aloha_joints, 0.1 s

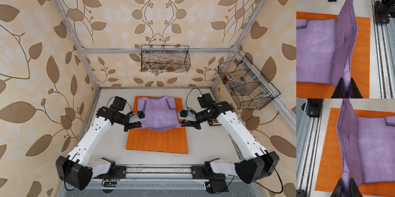R joints 15 76 76 -75 -40 -70, 213 -137 256, 1 69 -73, 100 1 2, 12. L joints -19 71 69 -66 40 58, 208 116 253, 6 -71 -70, -100 -7 -1, 11. Camera -124 60 913, 63 1 -78, 1 -100 -1
[-0.337, 1.231, 1.213, -1.143, 0.702, 1.008, 0.12, 0.269, 1.321, 1.321, -1.313, -0.702, -1.220, 0.12]

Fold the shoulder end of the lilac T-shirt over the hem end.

[-0.240, 1.536, 1.519, -1.314, 0.781, 1.150, 0.00, 0.199, 1.642, 1.663, -1.508, -0.747, -1.349, 0.00]
